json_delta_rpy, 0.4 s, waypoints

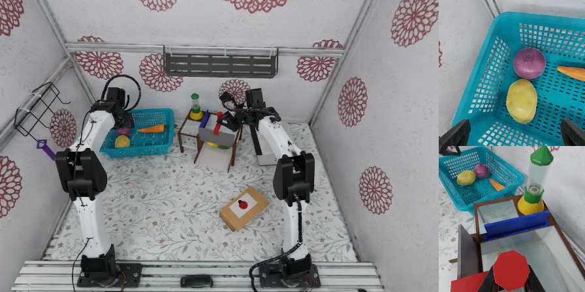R 537 -73 232, 43 74 -52, 87 -50 0, 23. L 552 388 180, 50 40 -77, 40 -89 -21, 87. Camera -147 -51 881, 64 -1 -77, 0 -100 2

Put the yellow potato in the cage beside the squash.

{"right": {"position": {"x": 0.0, "y": 0.0, "z": 0.2}, "rotation": {"roll": 0.0, "pitch": 0.0, "yaw": -0.1}, "grip": 0.06}, "left": {"position": {"x": -1.4, "y": 19.8, "z": -26.3}, "rotation": {"roll": -0.3, "pitch": 4.9, "yaw": 3.4}, "grip": 0.95}}
